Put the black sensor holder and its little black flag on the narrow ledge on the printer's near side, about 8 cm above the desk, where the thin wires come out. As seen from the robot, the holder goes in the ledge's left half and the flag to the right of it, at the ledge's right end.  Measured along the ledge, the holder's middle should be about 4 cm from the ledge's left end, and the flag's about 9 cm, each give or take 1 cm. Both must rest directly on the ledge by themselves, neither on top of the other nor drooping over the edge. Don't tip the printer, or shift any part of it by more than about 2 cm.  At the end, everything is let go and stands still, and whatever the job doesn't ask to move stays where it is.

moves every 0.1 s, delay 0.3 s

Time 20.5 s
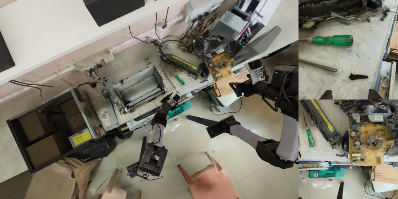C587 R610662282480586547591498542092 L548731270556546569576504436043

L512514499496502501500
L510513498496502501500
L510513498496502502500
L510513499496502501500
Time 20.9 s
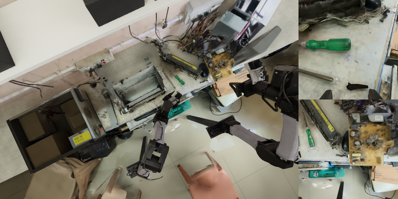C587 R610662282480586547591498542092 L551734272557546568576504435043

L509513498496502501500
L508514497496502502500
L508514497496501502500
L508512497496501502500
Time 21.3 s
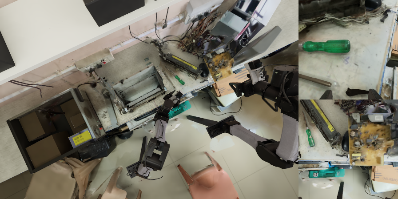C587 R610662282480586547591498542092 L552735274557546568575504434043

L507511495496501501500
L506510495496501501500
L505510495496501502500
L505509495496501502500
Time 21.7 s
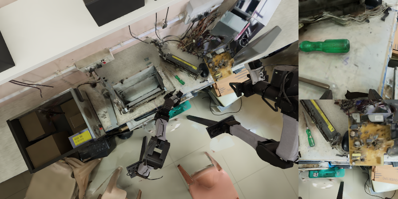C587 R610662282480586547591498542092 L553736274557546568575504434043

L505509494496501501500
L504508495497501501500
L502507496497500501500
L500505498
hold
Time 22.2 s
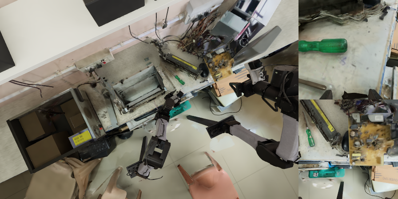C587 R610662282480586547591498542092 L554737274558548566574503433043

hold
hold
L500498501
hold
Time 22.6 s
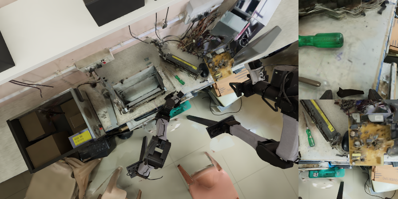C587 R610662282480586547591498542092 L554739273557550565574503433043

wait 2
L501499502
L502499503
L502501503
L500504501
L499506500
L499505500
L499503500
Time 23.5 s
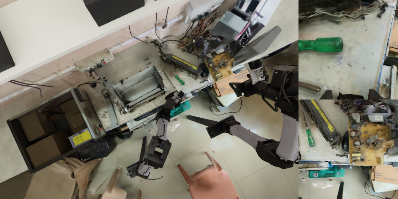C587 R610662282480586547591498542092 L555738274558549565574503433043

L499502500
hold
hold
L499501500500500500495
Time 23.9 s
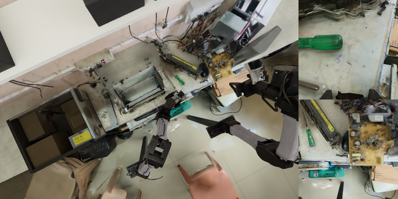C587 R610662282480586547591498542092 L555739273558549565574503433043

L500501500500500500495
L500500500500500500495
L499500500500500500495
L499500500500500500495
L500500500500500500495
L499500500500500500495
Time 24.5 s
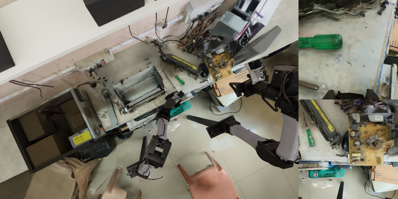C587 R610662282480586547591498542092 L555739273558549565574503433036

L499500500500500500495
L500500500500500500495
L499501500500500500495
L499501500500500500495
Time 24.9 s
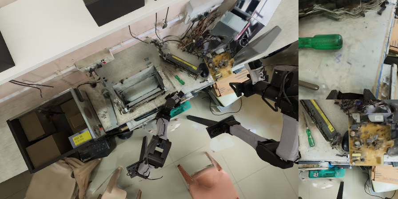C587 R610662282480586547591498542092 L555739273558549565574503433031

L499501500500500500508
hold
hold
hold
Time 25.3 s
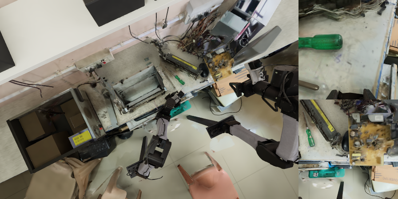C587 R610662282480586547591498542092 L555739273558549565574503433031

L498492499501497500500
L496483497501493500500
L491476494503486499500
L487468491504479499500
L482460490506475498500
L479452494509473497500
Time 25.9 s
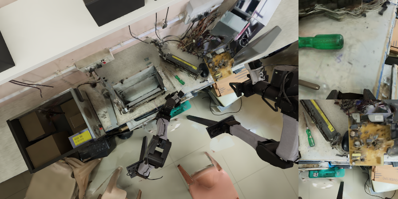C587 R610662282480586547591498542092 L554739273555550567576503435031

L474446497511471496500
L470446497512470496500
L468449495512469496500
L466452492512469496500
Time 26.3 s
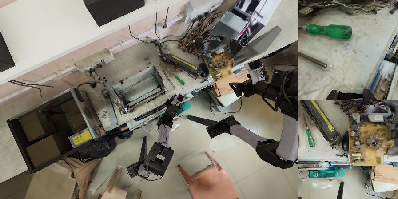C587 R610662282480586547591498542092 L550734268538550578588505453031

L464455492511469496500
L462456491511469496500
L461459491511469496500
L461465489510469496500
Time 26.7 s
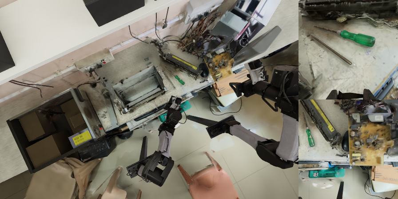C587 R610662282480586547591498542092 L542725265516544588597508479031

L469474490507477498500
L470478490506477498500
L471480489505478499500
L475481490505480499500
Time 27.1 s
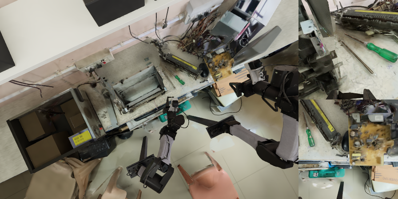C587 R610662282480586547591498542092 L534718264494535593600506504031

L477480491506480499500
L479479493506480498500
L481479495506480498500
L485480497505484499500
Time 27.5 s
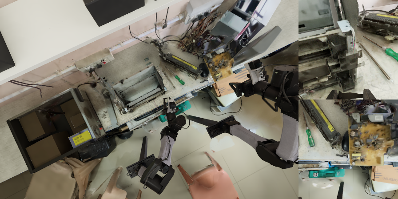C587 R610662282480586547591498542092 L528717262478533592598506521031

L486486498504488500500
L486492498502491501500
L487494500501493501500
L489495500501494501500
